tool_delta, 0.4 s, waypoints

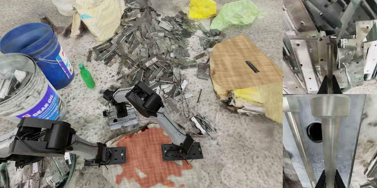R -123 913 383, 5 100 -2, -23 3 97, 14. L -486 759 97, 0 100 3, 95 -1 31, 9. Camera 959, 0 86 51, 100 0 0

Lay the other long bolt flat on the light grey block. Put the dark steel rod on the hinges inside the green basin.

R510505490497502497486 L501499498500502500491
